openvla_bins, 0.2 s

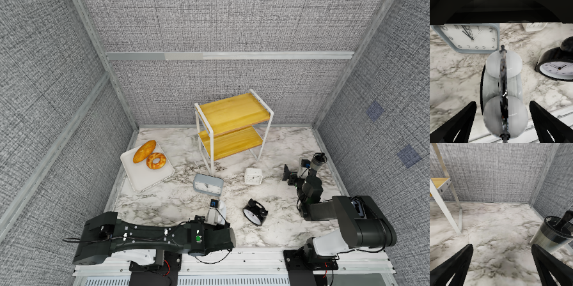R 388 115 903, 8 -62 78, 100 1 -9, 92. L -1 318 758, 21 1 98, 97 14 -21, 88. Camera 880, 0 -64 -77

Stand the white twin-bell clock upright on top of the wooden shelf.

128 128 128 128 128 128 255 128 128 128 127 127 128 219
